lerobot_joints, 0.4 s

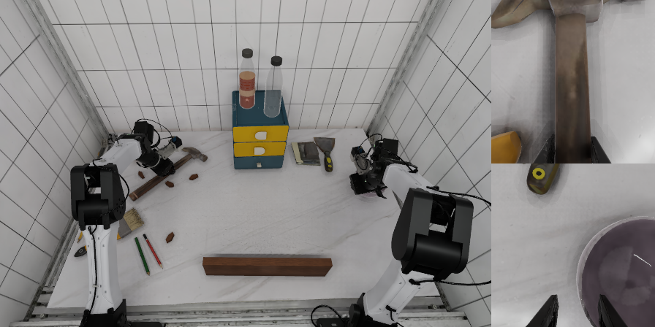R joints -16 103 71 -31 -5 -25, 418 -408 72, 46 -4 -89, 16 -98 13, 36. L joints 1 139 115 -47 17 41, 544 265 15, 31 -29 -91, -69 -73 0, 27. Camera -93 -14 805, 64 -1 -77, -2 -100 0
{"right_j1.pos": -15.7, "right_j2.pos": 102.8, "right_j3.pos": 71.2, "right_j4.pos": -30.9, "right_j5.pos": -5.1, "right_j6.pos": -25.4, "right_grip.pos": 38, "left_j1.pos": 1.5, "left_j2.pos": 138.9, "left_j3.pos": 114.5, "left_j4.pos": -46.8, "left_j5.pos": 16.7, "left_j6.pos": 41.4, "left_grip.pos": 29}

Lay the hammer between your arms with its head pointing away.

{"right_j1.pos": -16.1, "right_j2.pos": 101.0, "right_j3.pos": 72.0, "right_j4.pos": -31.2, "right_j5.pos": -5.4, "right_j6.pos": -25.7, "right_grip.pos": 39, "left_j1.pos": 1.7, "left_j2.pos": 136.7, "left_j3.pos": 124.8, "left_j4.pos": -60.1, "left_j5.pos": 16.0, "left_j6.pos": 40.9, "left_grip.pos": 0}
